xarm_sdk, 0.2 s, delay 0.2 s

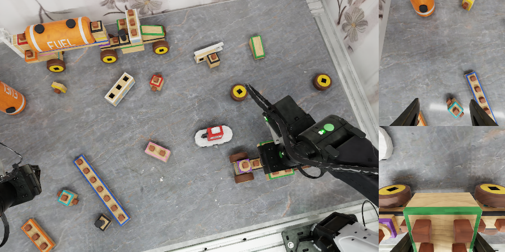R 212 -229 85, 2 0 -100, -1 -100 0, 69. L 297 359 156, 50 5 -87, 10 -99 0, 65. Camera 162 7 759, 26 -6 -96, -22 -98 0
right.set_servo_cartesian([211.5, -229.1, 85.3, -179.9, -1.0, -0.7])
right.set_gripper_position(628)
left.set_servo_cartesian([296.6, 359.4, 155.6, -179.9, -29.9, 5.9])
left.set_gripper_position(595)

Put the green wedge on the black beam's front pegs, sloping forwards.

right.set_servo_cartesian([209.7, -229.7, 103.9, -180.1, -0.3, -0.7])
right.set_gripper_position(626)
left.set_servo_cartesian([296.5, 359.3, 155.3, -179.9, -29.8, 5.9])
left.set_gripper_position(598)
